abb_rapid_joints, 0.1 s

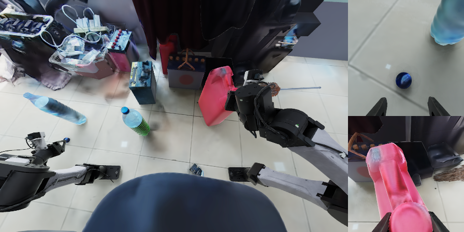R joints 44 74 78 -47 44 31, 318 -250 324, 85 -12 -51, -13 -99 2, 47. L joints 80 81 35 -18 38 50, 146 658 67, 66 23 -72, 34 -94 2, 54. Camera 51 -4 725, 38 1 -92, 1 -100 -1
T_ROB_R: MoveAbsJ [43.9,73.9,78.1,-46.8,43.7,31.1], vmax, fine, tool0;
T_ROB_R: g_MoveTo 47.3;
T_ROB_L: MoveAbsJ [79.6,80.8,34.7,-17.8,38.0,50.2], vmax, fine, tool0;
T_ROB_L: g_MoveTo 53.6;

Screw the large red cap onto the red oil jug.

T_ROB_R: MoveAbsJ [47.1,79.7,84.0,-55.8,51.9,44.3], vmax, fine, tool0;
T_ROB_R: g_MoveTo 45.7;
T_ROB_L: g_MoveTo 53.1;
